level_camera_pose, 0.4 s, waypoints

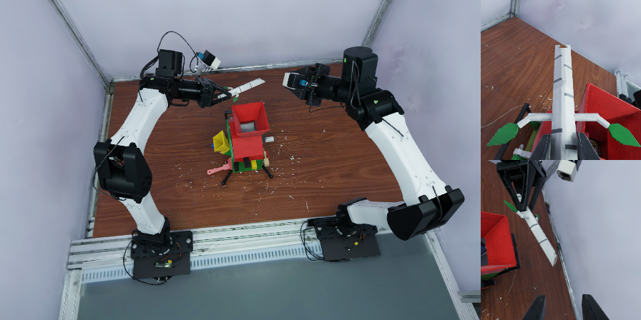R 125 563 533, -75 34 57, 21 -69 69, 28. L -59 656 570, 90 40 20, 37 -41 -84, 19. Camera 936, -2 89 46, 100 2 0
R531641383425534557521431569028 L485664392590540520537459416019

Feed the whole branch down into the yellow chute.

R524646388415533542491413549028 L486660392593533518531461413000
